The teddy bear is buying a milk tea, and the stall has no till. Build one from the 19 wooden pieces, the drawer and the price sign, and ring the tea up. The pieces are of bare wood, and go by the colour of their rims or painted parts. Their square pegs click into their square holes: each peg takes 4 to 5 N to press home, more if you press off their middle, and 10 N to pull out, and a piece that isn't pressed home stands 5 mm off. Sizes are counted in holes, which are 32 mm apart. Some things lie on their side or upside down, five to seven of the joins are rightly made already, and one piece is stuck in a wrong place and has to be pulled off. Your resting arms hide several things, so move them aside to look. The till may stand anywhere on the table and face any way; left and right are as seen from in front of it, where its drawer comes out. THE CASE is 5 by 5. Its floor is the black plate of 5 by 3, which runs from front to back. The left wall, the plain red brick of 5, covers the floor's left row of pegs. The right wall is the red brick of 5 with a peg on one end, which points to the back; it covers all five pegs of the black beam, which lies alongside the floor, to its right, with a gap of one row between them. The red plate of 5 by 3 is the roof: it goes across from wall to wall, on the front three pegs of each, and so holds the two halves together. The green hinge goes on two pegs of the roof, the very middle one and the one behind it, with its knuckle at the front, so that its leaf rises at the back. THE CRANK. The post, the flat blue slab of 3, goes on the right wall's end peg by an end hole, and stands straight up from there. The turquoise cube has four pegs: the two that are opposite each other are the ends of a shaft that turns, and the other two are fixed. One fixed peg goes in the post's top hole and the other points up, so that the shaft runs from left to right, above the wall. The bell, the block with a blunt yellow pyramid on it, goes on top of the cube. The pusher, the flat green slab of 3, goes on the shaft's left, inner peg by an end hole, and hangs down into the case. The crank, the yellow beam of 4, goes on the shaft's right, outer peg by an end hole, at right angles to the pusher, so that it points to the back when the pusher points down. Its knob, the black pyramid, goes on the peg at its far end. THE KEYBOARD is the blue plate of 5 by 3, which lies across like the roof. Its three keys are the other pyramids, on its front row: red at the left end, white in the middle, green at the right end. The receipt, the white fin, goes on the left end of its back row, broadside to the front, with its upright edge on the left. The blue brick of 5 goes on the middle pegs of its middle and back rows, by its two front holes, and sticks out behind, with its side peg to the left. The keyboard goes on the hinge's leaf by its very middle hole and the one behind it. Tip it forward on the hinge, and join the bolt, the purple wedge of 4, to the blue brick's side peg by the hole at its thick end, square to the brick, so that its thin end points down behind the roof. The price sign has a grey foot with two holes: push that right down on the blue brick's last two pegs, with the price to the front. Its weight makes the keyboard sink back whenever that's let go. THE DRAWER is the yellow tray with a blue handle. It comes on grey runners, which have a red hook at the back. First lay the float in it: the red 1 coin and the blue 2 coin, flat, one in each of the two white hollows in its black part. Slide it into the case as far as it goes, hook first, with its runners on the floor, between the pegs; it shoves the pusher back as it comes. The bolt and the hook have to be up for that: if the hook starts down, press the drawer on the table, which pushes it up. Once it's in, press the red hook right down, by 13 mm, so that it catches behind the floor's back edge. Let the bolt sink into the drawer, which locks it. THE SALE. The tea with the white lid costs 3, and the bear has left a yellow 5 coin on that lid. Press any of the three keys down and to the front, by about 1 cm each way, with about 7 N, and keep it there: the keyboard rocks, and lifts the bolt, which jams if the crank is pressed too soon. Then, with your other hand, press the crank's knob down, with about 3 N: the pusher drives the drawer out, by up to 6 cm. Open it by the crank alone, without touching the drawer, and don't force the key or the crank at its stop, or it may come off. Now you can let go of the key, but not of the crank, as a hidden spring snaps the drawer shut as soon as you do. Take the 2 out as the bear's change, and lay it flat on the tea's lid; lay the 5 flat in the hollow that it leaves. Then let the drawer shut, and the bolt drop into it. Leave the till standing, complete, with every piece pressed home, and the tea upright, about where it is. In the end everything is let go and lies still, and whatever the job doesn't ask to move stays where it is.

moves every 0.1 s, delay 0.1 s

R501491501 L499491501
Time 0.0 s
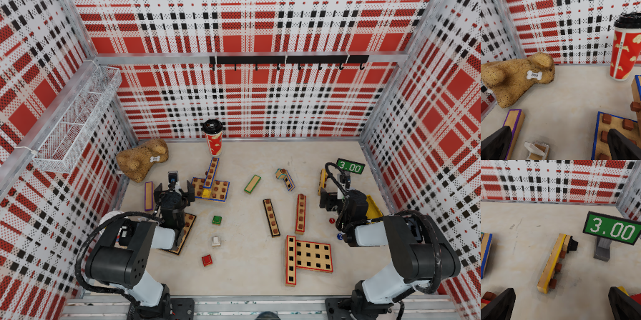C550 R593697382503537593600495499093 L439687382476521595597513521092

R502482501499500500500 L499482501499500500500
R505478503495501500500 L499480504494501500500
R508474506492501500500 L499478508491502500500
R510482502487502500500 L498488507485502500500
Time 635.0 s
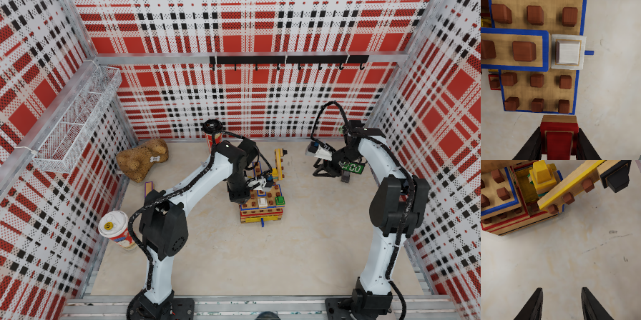C550 R572682392445582515526499597039 L504683360515599502513500401031

L507502498500503497490
L507498498500502497490
L506498497500502497490
L505498497499502497490
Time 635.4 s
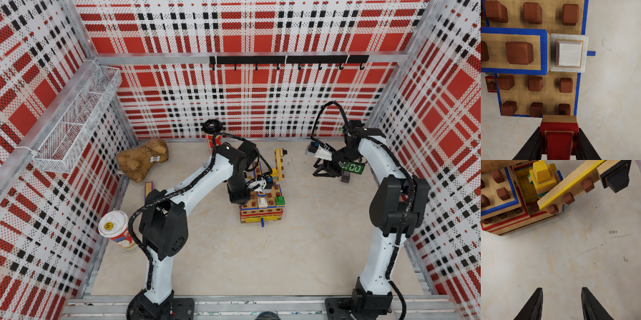C550 R572682392445582515526499597039 L504685361516599503513501401031

L505498496499502497490
L505496497499502497490
L505496497499502497490
L505496497499502498490
L505496497500502498490
L505496497500502497490
L505496498500502497490
L505496497499502498490
L505496497500502498490
L505495497500502497490
L506495497500502497490
L505496497500502498490
L505496497499502498490
L505496497499502498490
L505496497500502498490
L506495498500502497490
L506495498500502497490
L505496497500502498490
L505496497500502498490
L505496497500502498490
L505496497499502498490
L505497497500502497490
L505499497500502497490
L506501497500502497490
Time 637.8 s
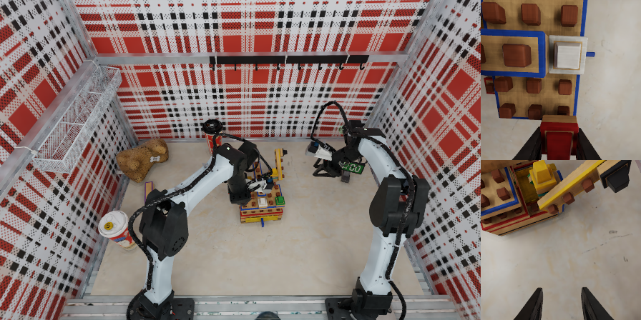C550 R572682392445582515526499597039 L505686361516599502512500401031

L506501497500502497490
L506500498500502496490
L506500498500502496490
L505499498500502497490
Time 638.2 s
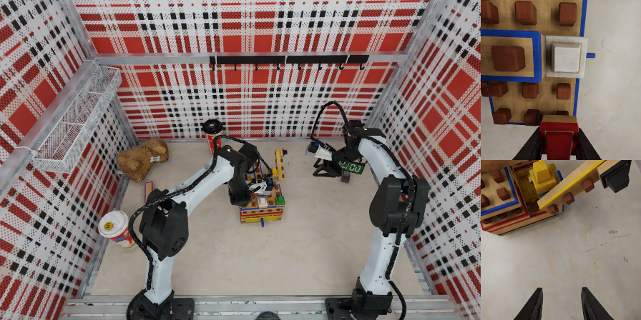C550 R572682392445582515526499597039 L505687360516599502512500401031

L505498498500502497490
L504498498500502497490
L504498498500502497490
L503498498500502498490
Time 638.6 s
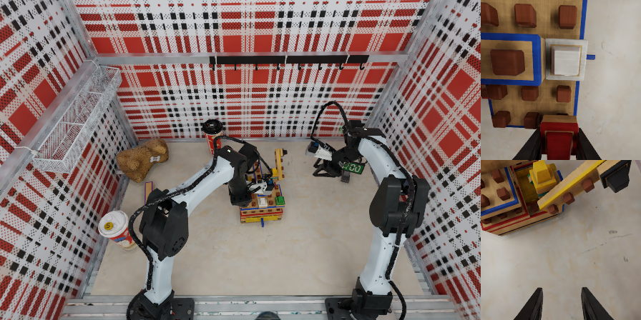C550 R572682392445582515526499597039 L505687360517598502512500401031

L503498497
L503498497
L503498497
L503498497
L503498497
L503498498
L503498498
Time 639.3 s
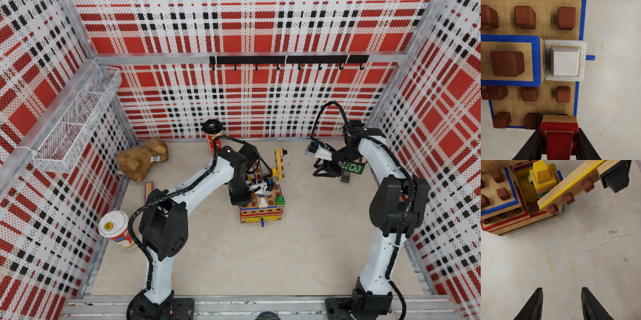C550 R572682392445582515526499597039 L506687360518598502511500401031

L502498498
L501498499
L500497500
L500497500
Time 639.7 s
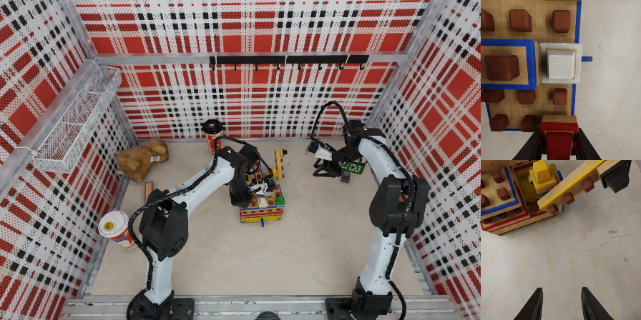C550 R572682392445582515526499597039 L506688360518598502510500401031

L500497500
L500497500
L500497500
L500497500
L500497500
L500497500
L500497500
L501497500
L501497501
L501497501
L501497501
L501498501
L501500500
L500501500
L500502499
L499503499
L498504500
L499504499498500500490
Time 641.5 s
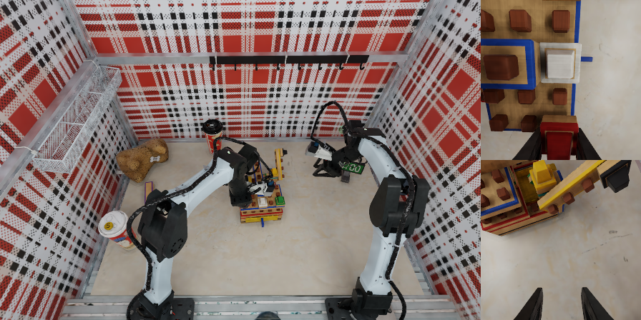C550 R572682392445582515526499597039 L506688360519598502510501400031

L501504499
L502503499
L501504500
L501504500
L501504500
L501504500
L501504500
L501504500
L502504499
L502504500
L502504500
L501504500
L502504500
L502504500
L502504499
L501504500
L501504500
L501504500
L502504499
L502504499
L502504499
L502504500
L501504500
L501504500
L502504500
L502504499
L502504499
L502504500
L501505500
L500507500
L500510500498499501490
L499513499
L498514498497499502490
L497516499497499502490
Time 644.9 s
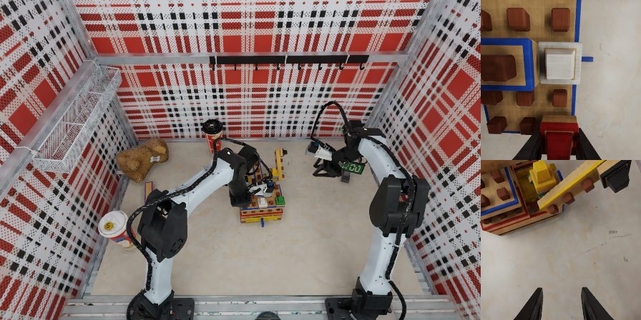C550 R572682392445582515526499597039 L506689360519598502510500400031

L496516499497499503490
L495519498496499503490
L494520498496499504490
L493522498496499505490
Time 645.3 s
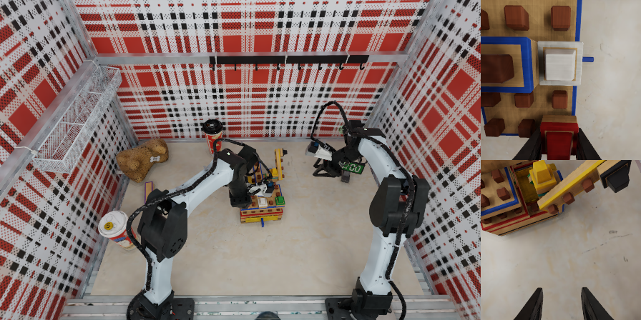C550 R572682392445582515526499597039 L506689360519598502510500400031

L492523498496499506490
L491525498495499506490
L490527498495499507490
L489529498495498508490
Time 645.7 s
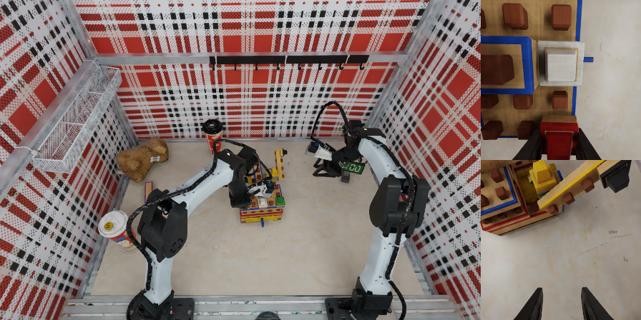C550 R572682392445582515526499597038 L506690360520598502510500400031

L500500500500500500490
L500500500
hold
L499502501
L500502500
hold
L500501500
L500500500
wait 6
L500501501
L499503501501500500490
L498506501502499501490
L497508500
L496510500501499502490
L495512501501499504490
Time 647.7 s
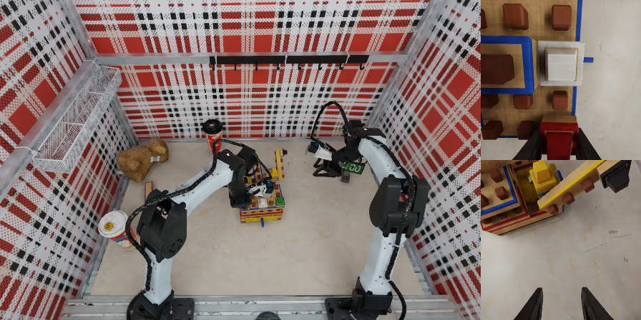C550 R572682392445582515526499597038 L506690360521598502510500400031

L494515500501499505490
L492518501500499505490
L492518501500499505490
L492519501500498506490
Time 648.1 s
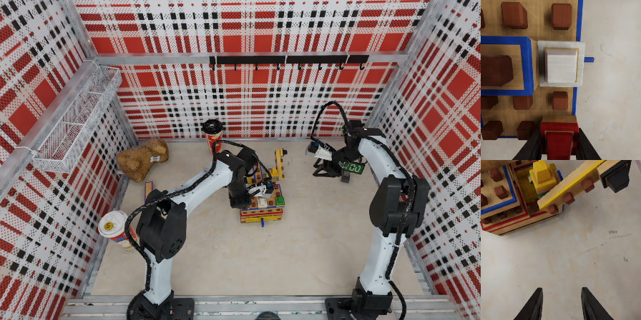C550 R572682392445582515526499597038 L506690360520598503510500400031

L491522501499498507490
L491521501499498506490
L490524501499498507490
L489526501499498508490
L489526501499498508490
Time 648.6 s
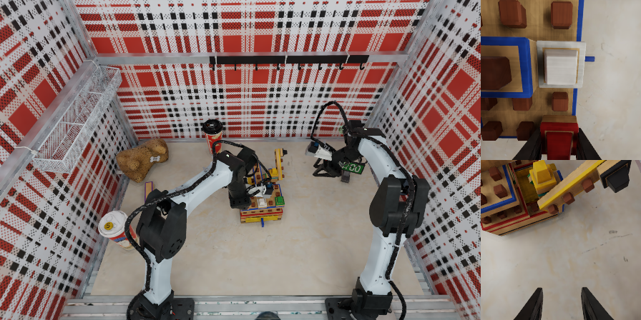C550 R572682392445582515526499597038 L506691360520598503510501401031

L500500500500500500490
hold
hold
hold
hold
L500500500
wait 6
R500500500500500500488 L500500500500500500514
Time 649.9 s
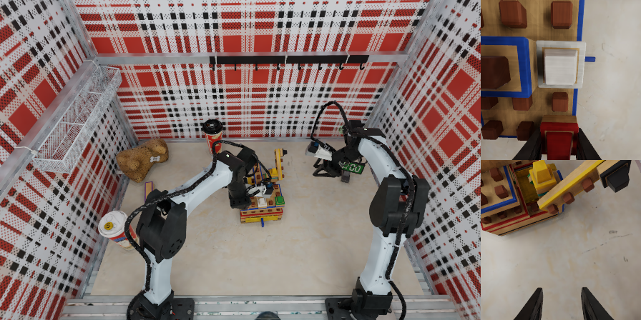C550 R572682392445582515526499597038 L506691360520598503510501400031

R500500500500500500488 L500500500500500500507
R500500500500500500493
hold
hold
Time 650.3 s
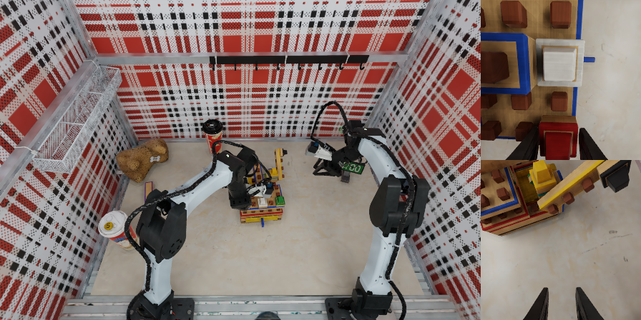C550 R572682392445582515526499597027 L506691360520598503510501400038

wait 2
R490499497500497501500 L498490501
R481498494500493502500 L496480502
R469495489501489504500 L491467504500498500500
R459493484501485506500 L485461504499496501500
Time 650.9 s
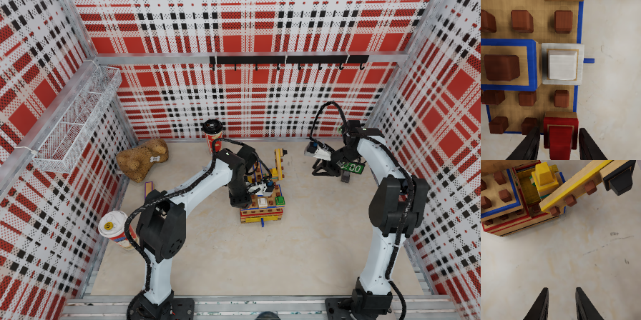C550 R569682391444582513522499598027 L507685361522598505510503401038

R463493485501486506500 L482469502498495502500
R463492483500486507500 L474480504497491503500
R462492481500485507500 L468491506496488503500
R460492480501484508500 L464494510496485503500
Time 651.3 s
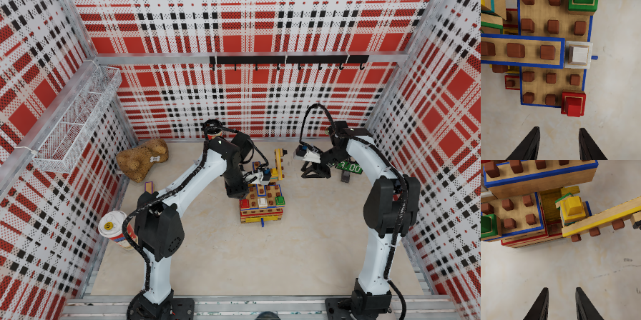C550 R558681387439579505508500600027 L501677364521598506517502401038

R456496479501485508500 L461494517498481502500
R455501480501486508500 L460495519499479502500
R466503484500490506500 L468496515500482502500
R474506491501494505500 L466498515500481502500
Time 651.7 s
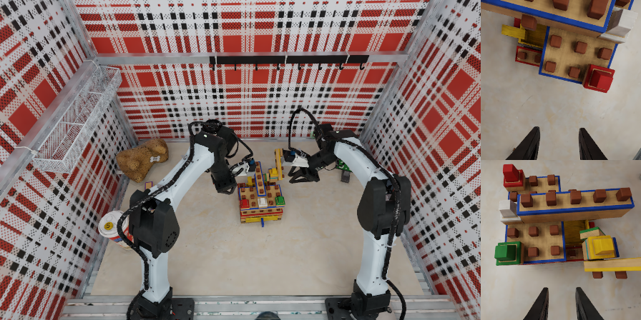C550 R546681381435576496495501600027 L491677369520598507533500406038

R480509498502497504500 L464500516500480502500
R485509499502498503500 L468501513500483502500
R490504501502499503500 L463503514500481502500
R492500501 L462506513500480502500
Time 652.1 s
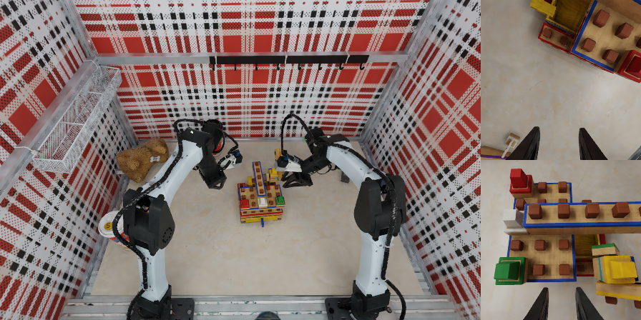C550 R541684379434575494491501600027 L481677374518598509550499413038

R495498501 L467506510500483502500
R496498499 L463507511500482503500
R496498499 L462506512501481503500
R496498498 L466506510501483502500
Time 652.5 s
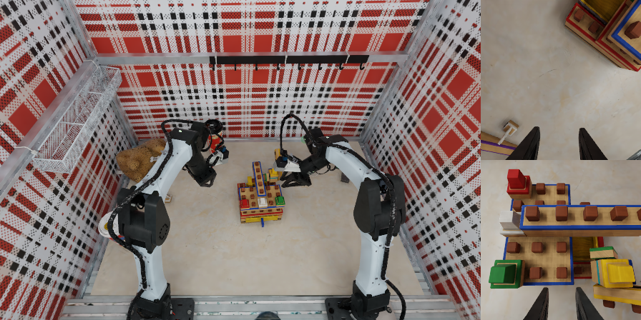C550 R540684379434575494491499600027 L471679377516598510564498423038

R496498498 L462508509501481502500
R496498498 L460509508501480503500
R496498498 L465508507501483503500
R496498498 L462507507502481503500
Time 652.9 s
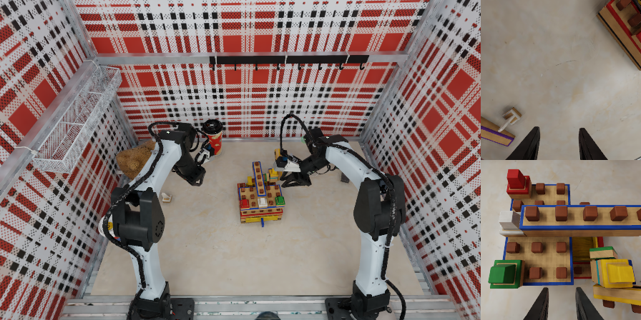C550 R540684380434575495491499600027 L459683380513599511579497439038

R496498498 L460508506502480502500
R497498498 L464508504502482502500
R497498499 L460508503502481503500
R498498499 L459508503503481503500
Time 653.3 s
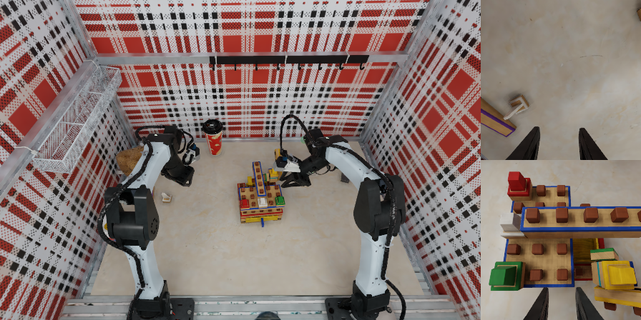C550 R540684379433574494491500600027 L449687382510599512588497452038

R499498500 L464506501503483503500
L461507500503481503500
R499498499 L460507499503480503500
L464505499503482503500
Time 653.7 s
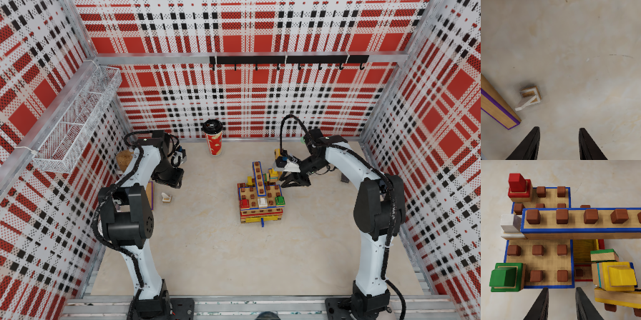C550 R539684379433574494491500600027 L437693381507599513596497471038

L461506497503481503500
L460508496504481503500
L464508494503483503500
R499498500 L462509493503482504500
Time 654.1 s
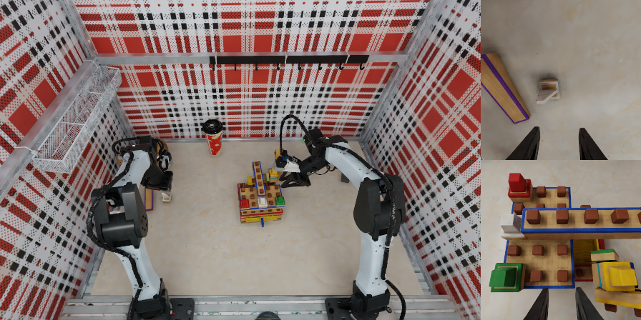C550 R539684379433574494491500600027 L427697380505599513599496487038

L461509493504481504500
L464508492504482504500
L467509492503483504500
L472508494504486504500
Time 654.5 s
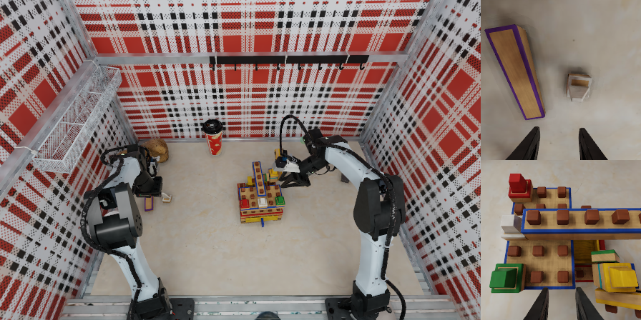C550 R539684379433574494491500600027 L417703377503599513600497504038

L476508495504488504500
L479507495503490504500
L482503497503492504500
L487503499503494504500
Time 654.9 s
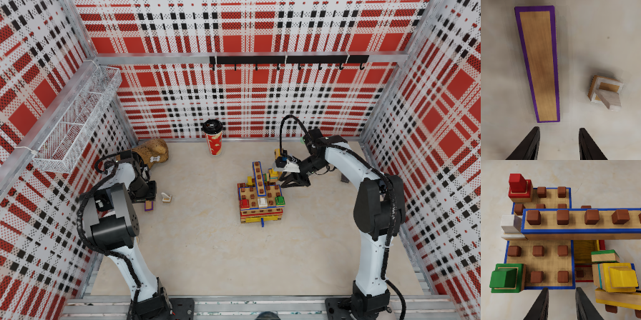C550 R539684379433574494491500600027 L411707375501599515599497516038

L491505498502496504500
L493506498501497503500
L493507498501498503500
L493508498501498503500
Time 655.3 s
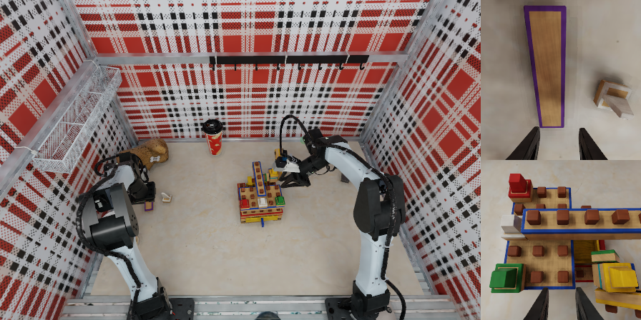C550 R539684379433574494491500600027 L410709375500599516598497517038

L493510496500498503500
L494509496499498503500
L493506497499498503500
L494505496499498503500
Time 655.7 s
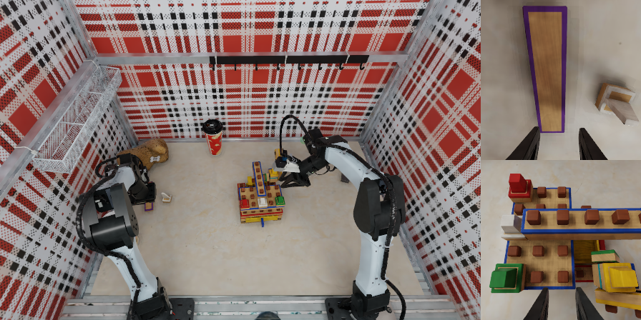C550 R539684379433574494491500600027 L410710375500598518598497517038

L494506495499498503500
L494506495498498502500
L494505495498498502500
L494504495498498502500
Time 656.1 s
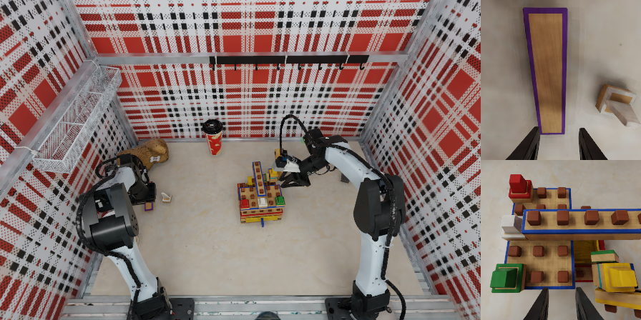C550 R539684379433574494491500600027 L410711376499598518598497517038

L494504495498498502500
L494504495498498502500
L494504495498498503500
L494504495498498503500
L495504495498498502500
L496504496
L496504496
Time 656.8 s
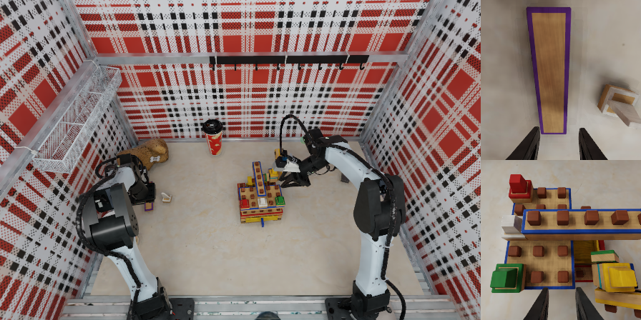C550 R539684379433574494491500600027 L410711375498598518598498518038

L496504496
L496504496
L496504496
L497504496
L498504497
L499503498
L500502499
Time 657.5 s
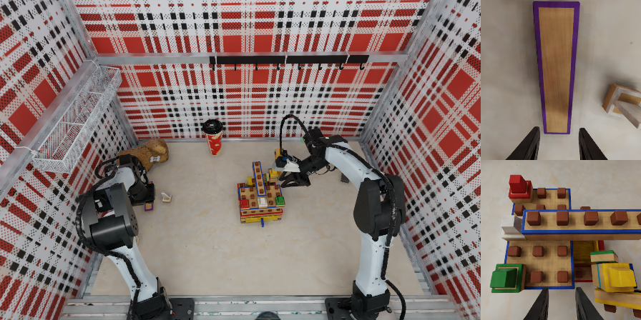C550 R539684379432574494491500600027 L409711375497599517598499519038

hold
hold
R499502500 L500506499500500500512
R498503500 L499511499500500500512
R496506500 L499515499500500500507
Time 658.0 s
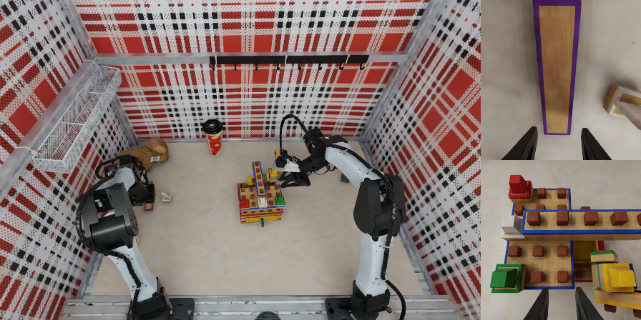C550 R539684379432574494491499600027 L409712375497599516598500519046

R494509500500500501500 L498516500
R495510499 L498510502
R495513498498500501500 L498506503
R496514498 L498504503
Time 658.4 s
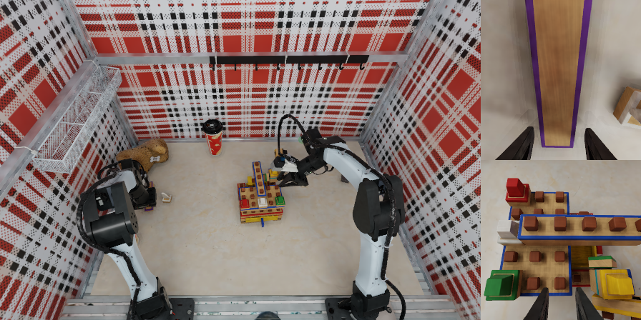C550 R537684380432573495490498600027 L409717374497599515598499520049

R495514498498500501500 L499504502
R495517497497500501500 L499506501
R495518497497500501500 L500506500
R496517497497501501500 L500504500
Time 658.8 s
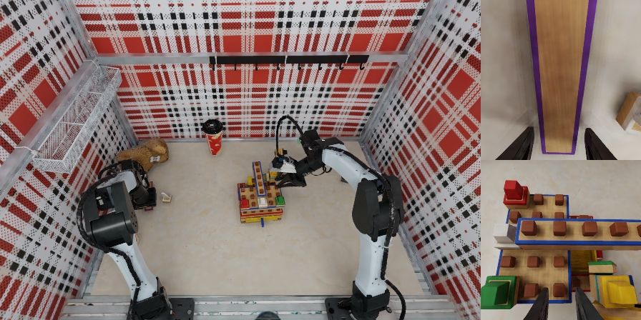C550 R535685380431572495490497599027 L408718374497599516598500520049

R497517498497501501500 L500502500
R499516497497501500500
R500513498
R500512497497500500500
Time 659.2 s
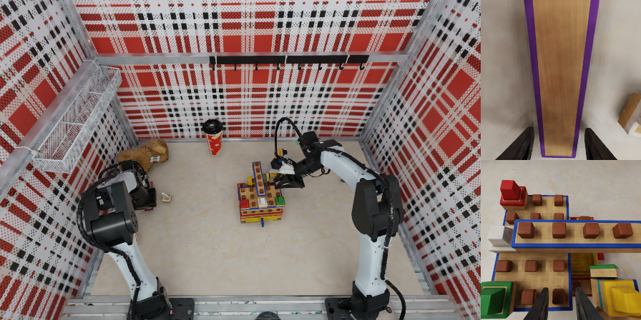C550 R534687380430571496491497600027 L408718374497599516598500520049

R501511497497500500500
R501512497497500499500
R501512497497500499500
R501512497497500499500
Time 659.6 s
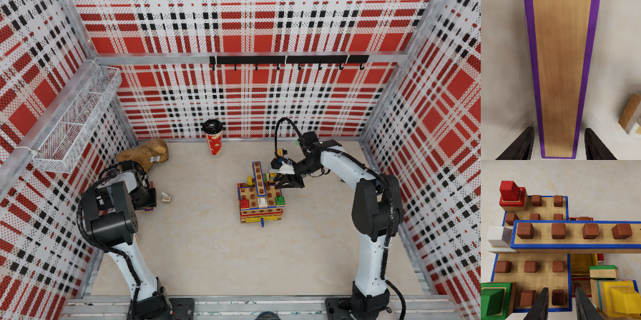C550 R534687380429571496491497600027 L408718374497599517598500520049

R501512497497500499500
R501512497497500499500
R501512497497500499500
R501512497497500499500
R501511497
R501508499
R500507500
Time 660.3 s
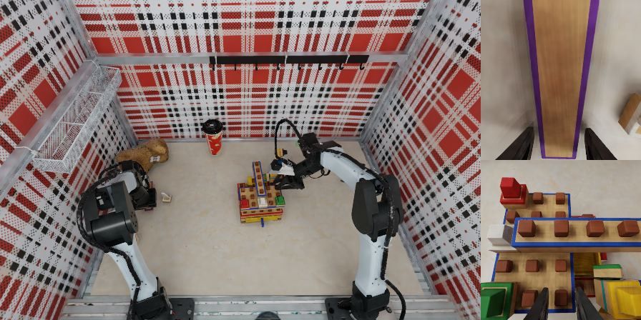C550 R534688379430571495491498600027 L408718374497599517598500520049

R500506500
R500506500
R500506500
R501506500
R501506500
R501506500
R501506500
R501506500
R501506500
R501505500
R501504500
hold
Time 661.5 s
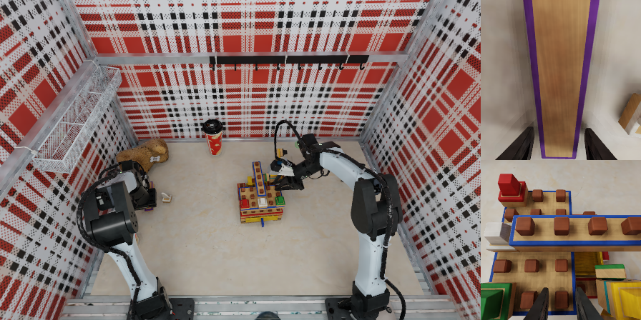C550 R534689379430571494491499600027 L408718374497599517598500520049

hold
hold
L500500500500500501469
L500500500500500501469
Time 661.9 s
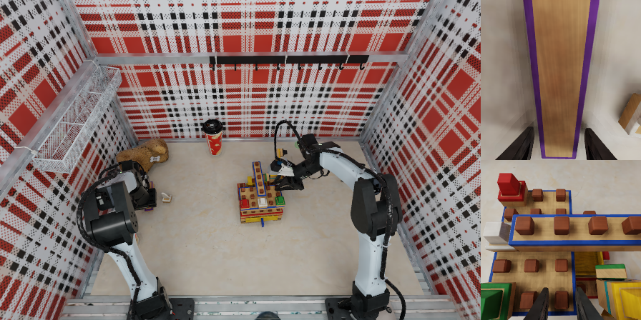C550 R534689379430571494491499600027 L408719374497599517598500520042

L500500501500500500483
L500500501500500500488
L500500501500500500488
L500500501500500500488
R500501500 L500490501
R500502500 L500480501
L502466500500502500490
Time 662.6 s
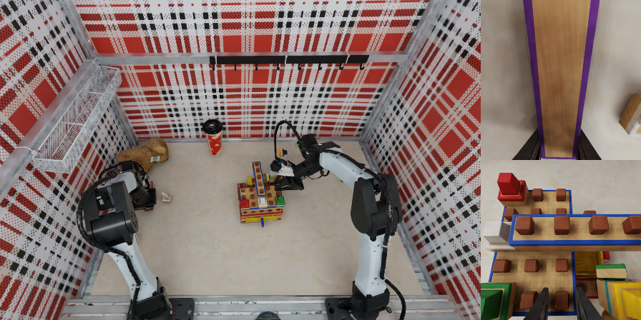C550 R534690379430571494491499600027 L408718374497599516598500520031

L504452499501505501490
L504447500502506501490
L510443496503513502490
L516445491502519501490
